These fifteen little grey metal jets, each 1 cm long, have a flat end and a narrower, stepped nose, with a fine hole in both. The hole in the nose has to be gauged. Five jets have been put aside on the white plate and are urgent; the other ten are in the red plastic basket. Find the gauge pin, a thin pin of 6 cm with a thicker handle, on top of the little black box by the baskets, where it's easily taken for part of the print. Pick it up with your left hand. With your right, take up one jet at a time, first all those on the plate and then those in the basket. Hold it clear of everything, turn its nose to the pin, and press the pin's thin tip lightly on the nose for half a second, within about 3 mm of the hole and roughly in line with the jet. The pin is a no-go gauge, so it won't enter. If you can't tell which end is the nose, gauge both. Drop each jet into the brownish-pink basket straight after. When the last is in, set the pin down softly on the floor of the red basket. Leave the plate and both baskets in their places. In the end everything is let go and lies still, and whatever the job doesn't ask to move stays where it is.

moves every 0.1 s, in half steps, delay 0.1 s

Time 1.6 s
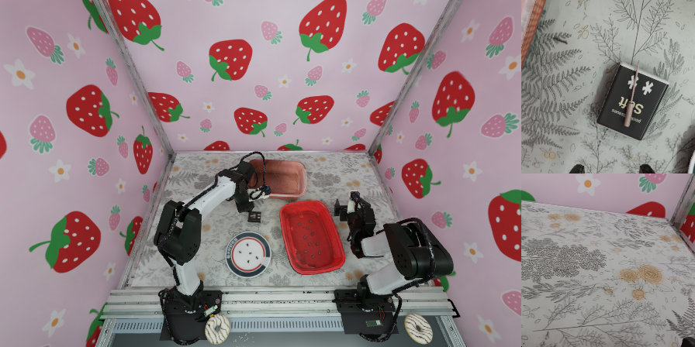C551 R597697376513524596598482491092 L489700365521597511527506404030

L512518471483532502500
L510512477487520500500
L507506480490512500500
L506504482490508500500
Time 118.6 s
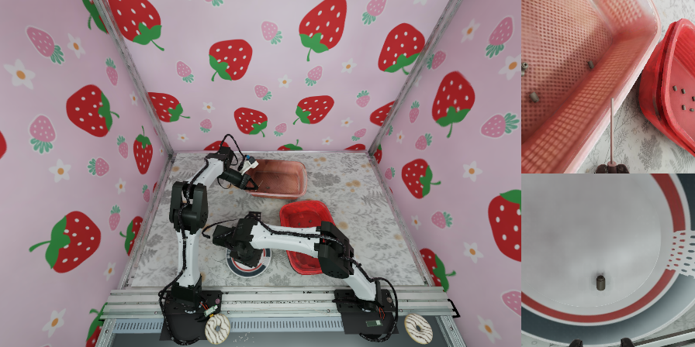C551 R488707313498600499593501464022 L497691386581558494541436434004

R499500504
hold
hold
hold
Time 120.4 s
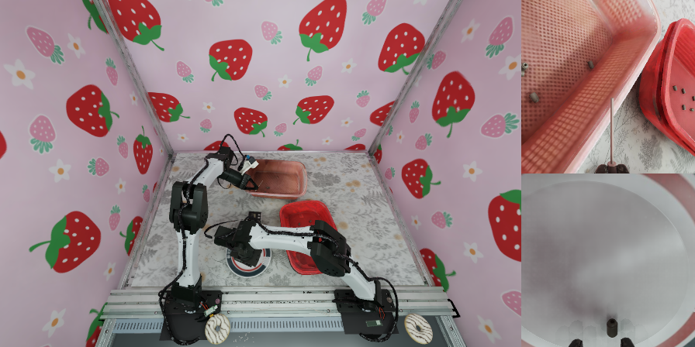C551 R487715316498600501592503462022 L497691386581558494541437434004

R500506500
hold
hold
R503506500
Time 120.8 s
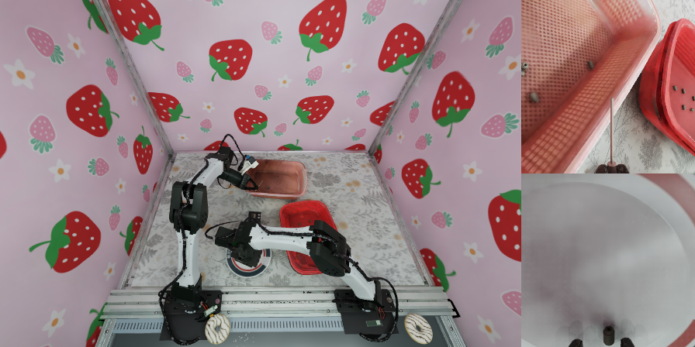C551 R487716316498600501593503462022 L497691386581558494541437434004

R503510500
R503508500
R500504500
hold
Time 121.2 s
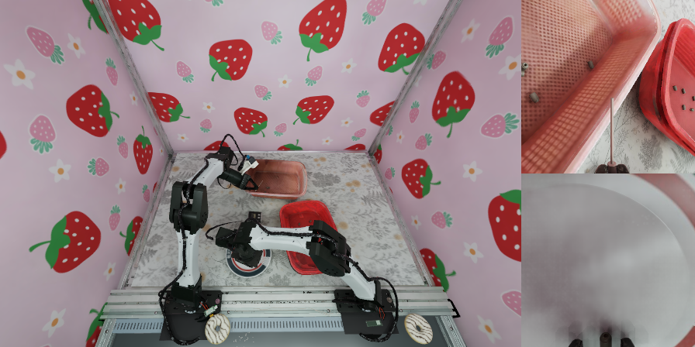C551 R488717316498600500593502463022 L497691386581558494541437434004

R500500500
R500500500498500499484
R500502500498500499483
R501500498498500499493
hold
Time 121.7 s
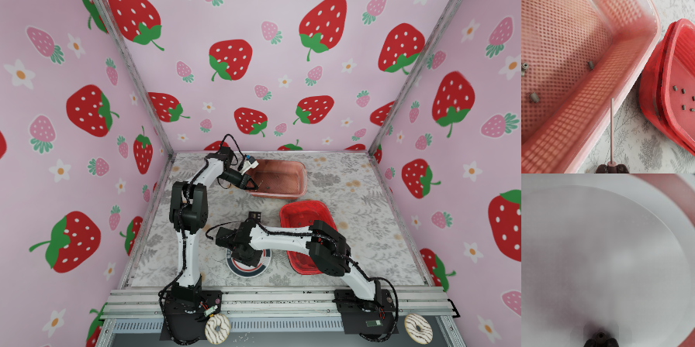C551 R487717316498600500593502463006 L497691386581558494541437434004

hold
hold
R500500500498500499505
hold
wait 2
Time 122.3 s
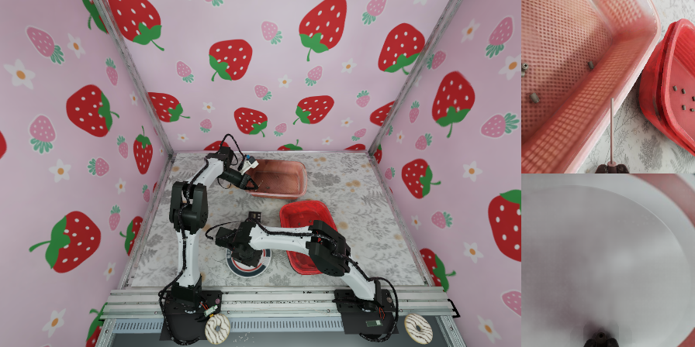C551 R487717316498600500593502463006 L497691386581558494541437434004

hold
hold
R501482498
R501464498
R503432510505476504500
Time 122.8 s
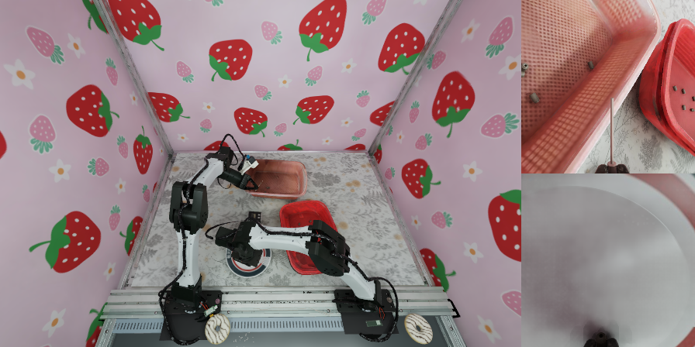C551 R488717316499600500593501463006 L497691386581558494541437434004

R504404521508454509500
R517388553519416515500
R528372579529388522500
R539360605542370524500
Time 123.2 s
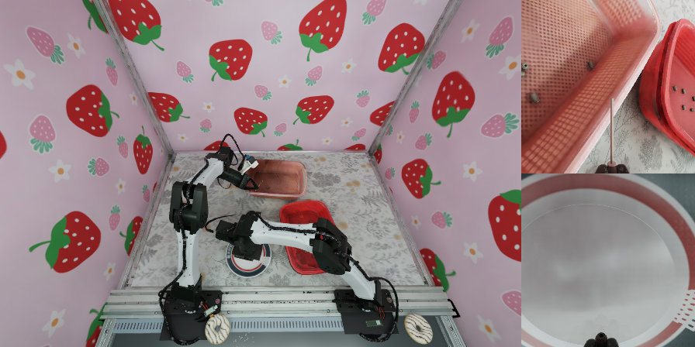C551 R489710320498600501599502485006 L497691386581558494541437434004

R547364616554362521500
R550382616566356512500
R548394615575354504500
R550414613582356495500
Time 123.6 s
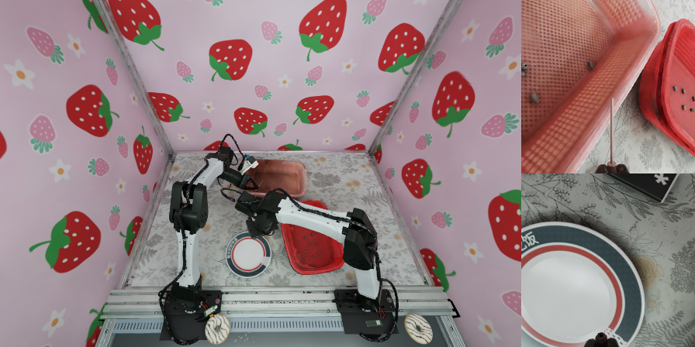C551 R499693338485598514588507547006 L497691386581558494541437434004

R548424615588358487500
R543438625594362476500
R530444639599366469500
R511448664600370458500
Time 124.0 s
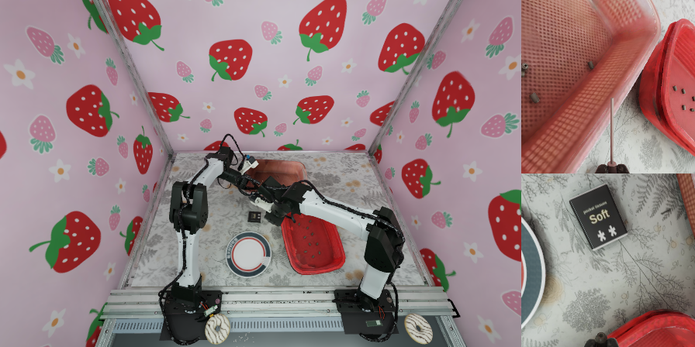C551 R511689354478592532540479589006 L497691386581558494541437434004

R496448683598372447500
R480450691591374436500
R470460691585374424500
R464462656570390430500
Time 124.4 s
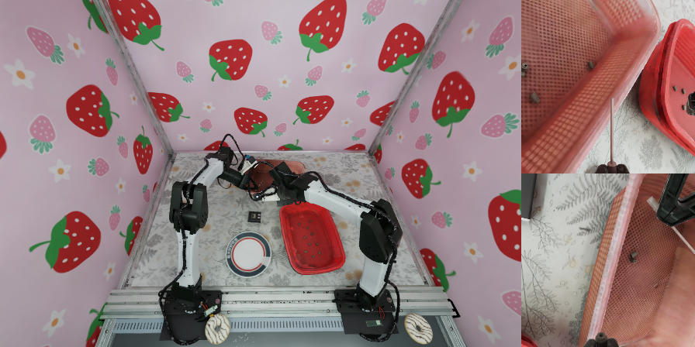C551 R515689380477584549473446580006 L497691386581558494541437434004

R465458622559406439500
R458452571543434463500
R455452539532456481500
R459456511522474494500
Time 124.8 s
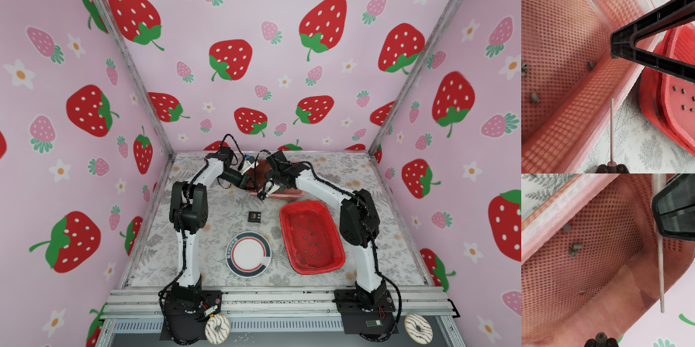C551 R512690397477580556429447546006 L497691386581558494541437434004

R460460503517484501500
R464462501514490505500
R464462501512492507500
R469462501512494507500
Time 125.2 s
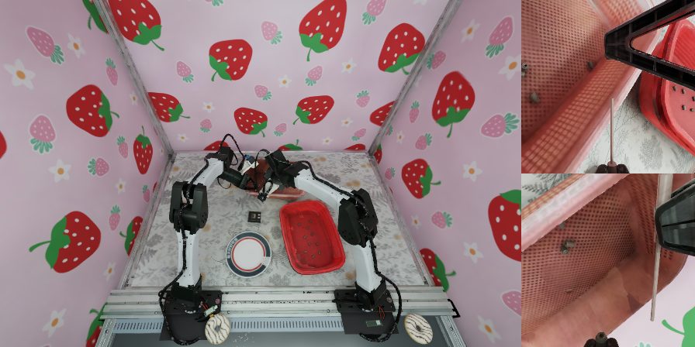C551 R511690397476579556424449539006 L497691386581558494541437434004

R473464502511496508500
R475464503511496508500
R475464503511498508500
R475464503511498508500
R476466505511498508500
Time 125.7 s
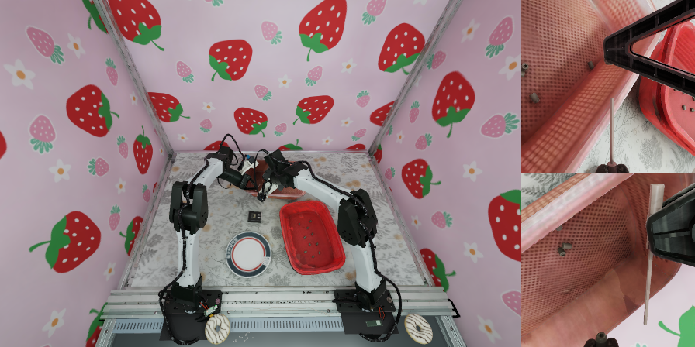C551 R510689397475579556423449538006 L497691386581558494541437434004

R484470505510498507500
R494474508508500506500
R500480507506502505500
R500482503
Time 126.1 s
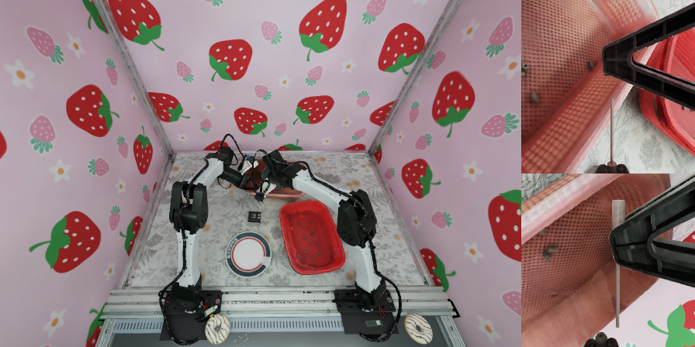C551 R507688397472577558424446535006 L497691386581558494541437434004

R502484501
R503488500
R504488498
R504490498
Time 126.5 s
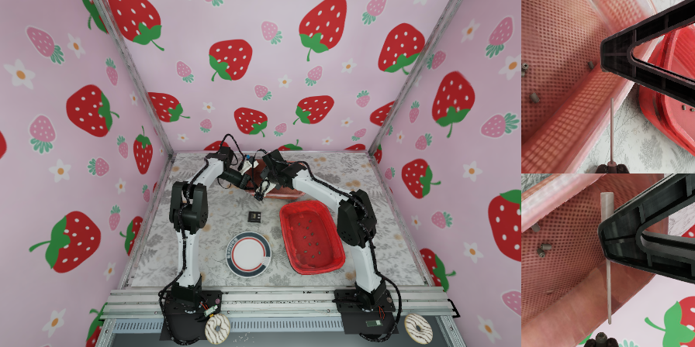C551 R507687398472576559424445535006 L497691386581558494541437434004

R504492498
hold
R501506498
R501510498
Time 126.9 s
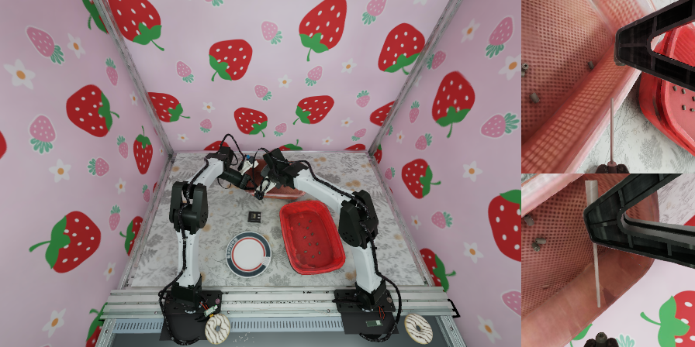C551 R507684398471574560425443534006 L497691386581558494541437434004

R501510498
R501510498
R501510498
R501510498
R501510498
R501510498
R501508498
R501508498
R501506498
R500506500
hold
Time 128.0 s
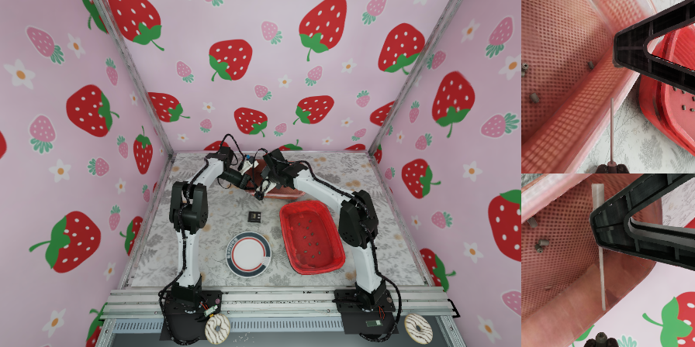C551 R507685398472575560425444535006 L497691386581558494541437434004

hold
L508498503501502498497
L516496505505504496497
L517496508508504496497
L518500509510504497497
L514502508508504496497
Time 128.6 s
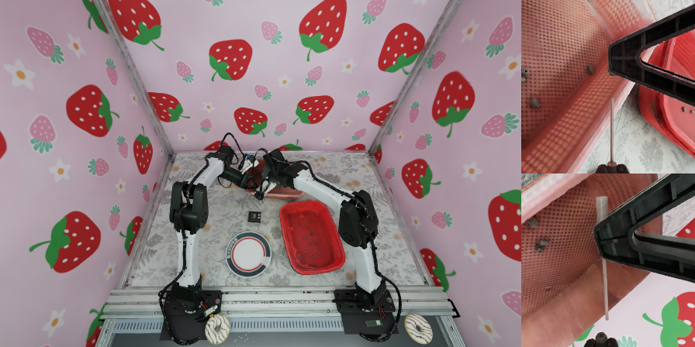C551 R507685398472575560425444535006 L498690387581558494540438433004

L510502507507502498497
L508502506
L506504505
L506504502
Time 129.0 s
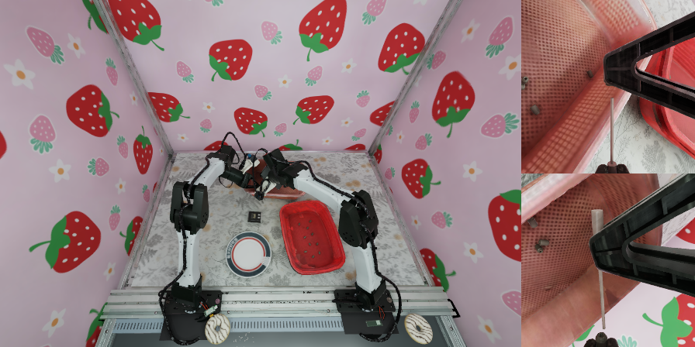C551 R507685398472575560425444535006 L499690388581558495539439431004

L506504502
L506504502
L506504499
L503504500
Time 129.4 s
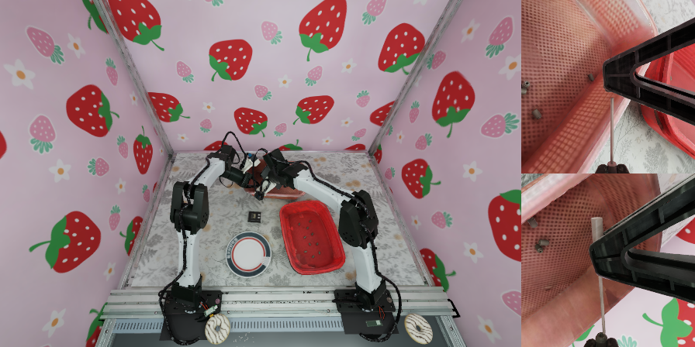C551 R507685398472575560425444535006 L500690388582558496539440430004

L501506498
L500506497
L500506497
L500506497
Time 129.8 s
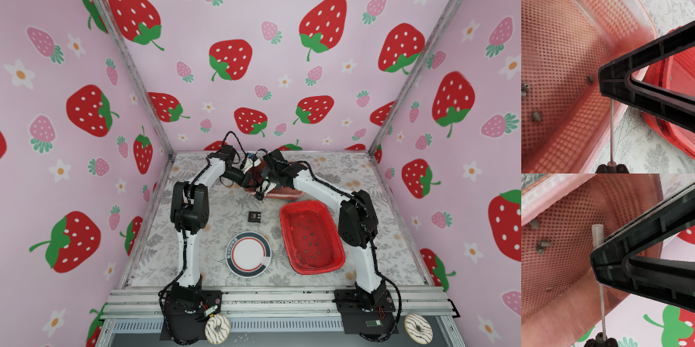C551 R507686398472575560425444535006 L500690388582558496539441429004

L500506497
L500506497
L500504497
L498504499
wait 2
L497504500
L498504503
L496504505
L498504503
L498504503
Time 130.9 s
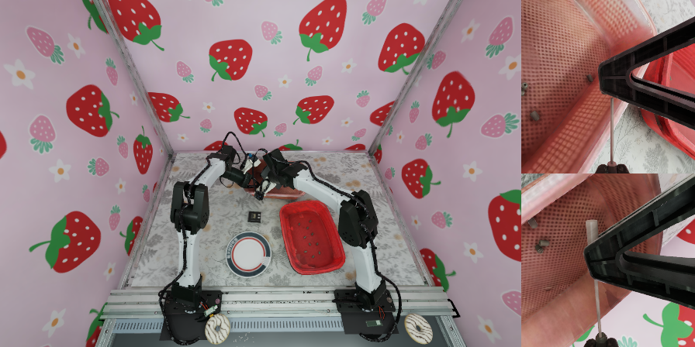C551 R507685398472575560425444535006 L500690388582557496538440430004

L498502503
L498502503
hold
hold
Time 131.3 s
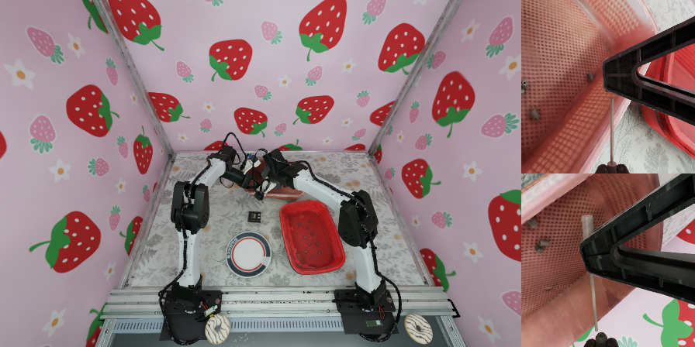C551 R507685398472575560425444535006 L500691388582558495538439430004

L500494503
L500494503
L500496503
hold
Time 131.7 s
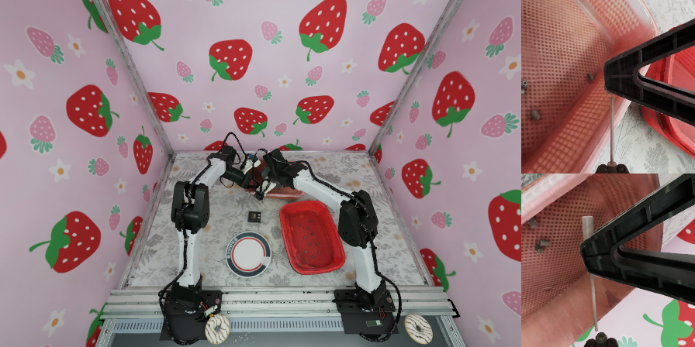C551 R507685398472575560425444535006 L500691388582558495538440430004

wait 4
L500500503504500501497
L502500507507500500497
L503498510509500502497
L503498512510500500497
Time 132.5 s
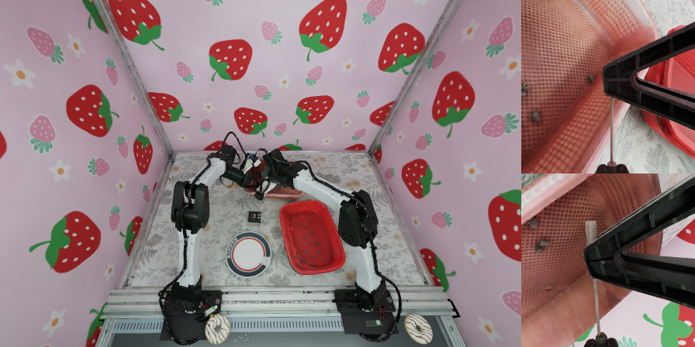C551 R507685398472575560425444535006 L500690389582557496538440429004

L503500510509500502497
L502500511509498502497
L501500508507498500497
L501500508507498500497
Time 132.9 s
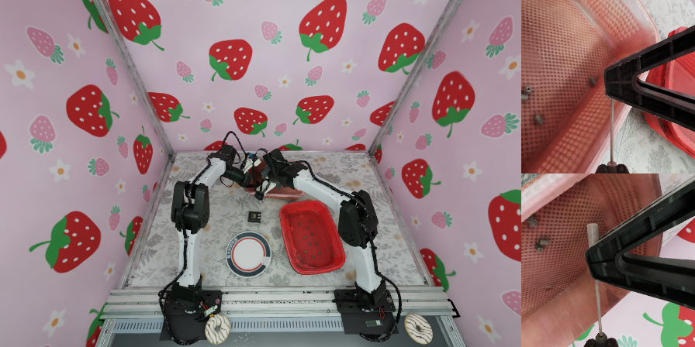C551 R507685398472575560425444535006 L500690389582557496538441429004

L500500507506498502497
L501500506506498502497
L501500506
L499500504
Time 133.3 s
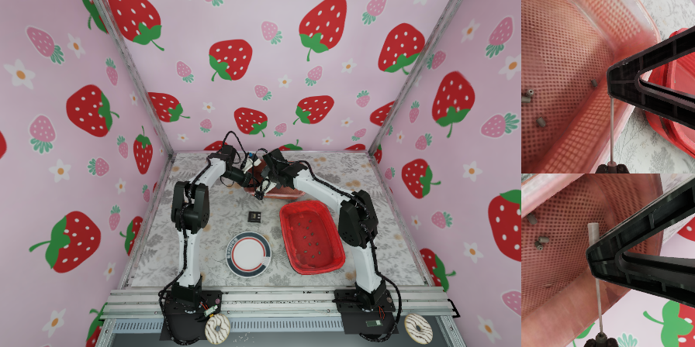C551 R507685398473575561425444535006 L500691390582557497538442428004

L499496502
L499496502
L500494500
L498494499
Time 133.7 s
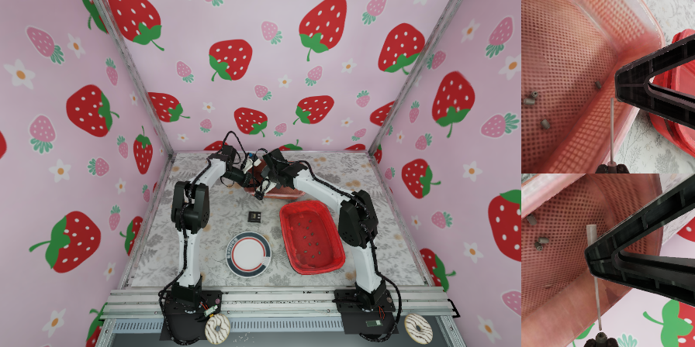C551 R507685398472575560425444535006 L500691390582557499538443427004

L499494494
L499494494
L499492494
L499494494
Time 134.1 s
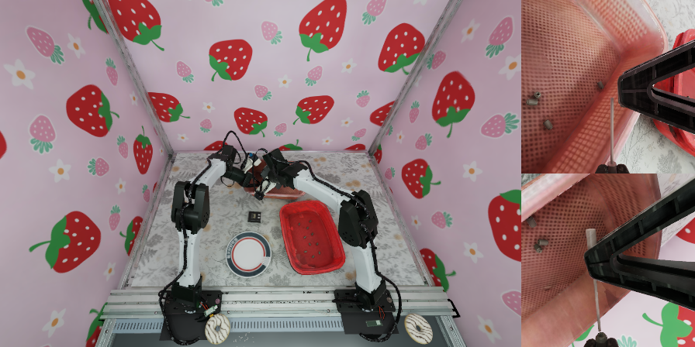C551 R507685398472575560425444535006 L500691391582558499539444427004

L499496494
L499498494
L499498494
L501498496
